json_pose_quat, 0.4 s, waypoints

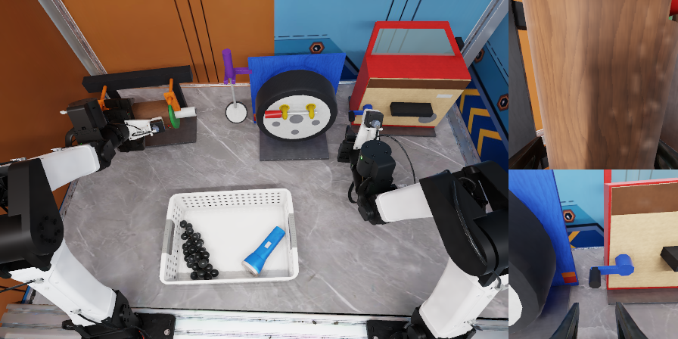R 470 -225 105, 98 -4 -19, -6 -100 -6, 36. L 517 373 112, 86 -7 -50, -51 -6 -86, 98. Camera -5 -11 720, 50 7 -86, 3 -100 -6
{"right": {"position": [0.470, -0.225, 0.105], "rotation": [0.005, -0.769, 0.041, -0.637], "gripper": 0.036}, "left": {"position": [0.517, 0.373, 0.112], "rotation": [0.320, -0.620, 0.606, -0.381], "gripper": 0.098}}

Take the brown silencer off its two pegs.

{"left": {"position": [0.520, 0.375, 0.108], "rotation": [0.324, -0.620, 0.603, -0.383], "gripper": 0.099}}
